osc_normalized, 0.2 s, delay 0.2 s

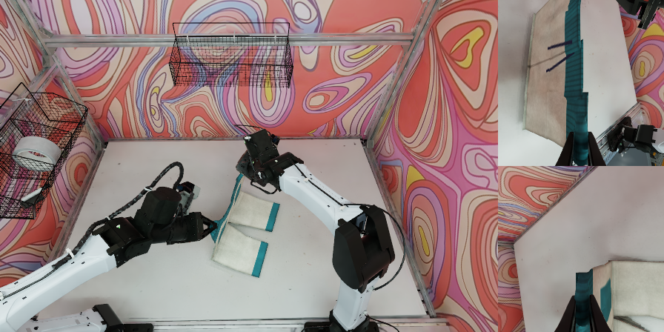R 430 -52 205, 61 31 -73, -27 -78 -57, 11. L 230 45 206, 39 -66 -64, -21 -74 64, 12. Camera -123 -55 887, 63 0 -77, -1 -100 0

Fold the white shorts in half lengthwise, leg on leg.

[0.037, 0.115, -0.119, -0.001, -0.005, 0.000, 1.00, 0.045, 0.119, -0.124, -0.004, 0.001, -0.002, 1.00]
